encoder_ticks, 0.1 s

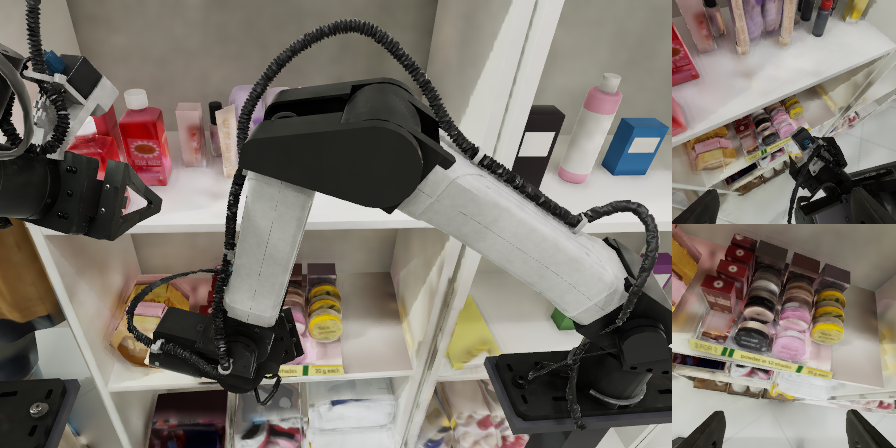R joints 76 150 73 -3 49 58, 217 43 -146, 76 -7 -65, 13 -96 25, 75. L joints -52 22 22 -36 -14 -18, 162 169 145, 67 -47 -58, -50 -86 11, 80. Camera -256 4 421, 79 -11 -60, -10 -99 5
2916,3757,2880,2016,2605,2705,75,1460,2299,2294,1635,1894,1848,80

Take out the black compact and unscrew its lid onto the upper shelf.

2927,3848,2954,2016,2665,2690,74,1461,2295,2294,1637,1894,1850,80
